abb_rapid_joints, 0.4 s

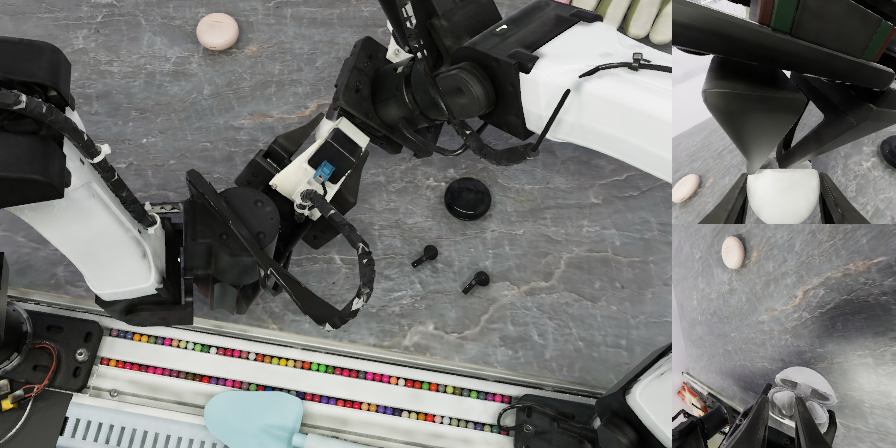R joints 47 85 58 -28 -12 57, 241 -2 120, 25 56 -79, -5 -81 -59, 21. L joints -74 105 22 73 -52 16, 224 4 96, 92 -37 -12, -38 -83 -40, 49. Camera -148 -61 695, 43 8 -90, 17 -99 0
T_ROB_R: MoveAbsJ [46.6,85.5,58.5,-28.2,-12.1,57.4], vmax, fine, tool0;
T_ROB_R: g_MoveTo 21.4;
T_ROB_L: MoveAbsJ [-73.9,104.8,21.6,73.5,-52.4,15.9], vmax, fine, tool0;
T_ROB_L: g_MoveTo 49.2;

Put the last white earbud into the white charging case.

T_ROB_R: MoveAbsJ [39.7,84.0,66.4,-42.6,-18.6,50.8], vmax, fine, tool0;
T_ROB_R: g_MoveTo 21.0;
T_ROB_L: MoveAbsJ [-73.5,105.1,21.7,73.9,-52.1,15.8], vmax, fine, tool0;
T_ROB_L: g_MoveTo 7.3;
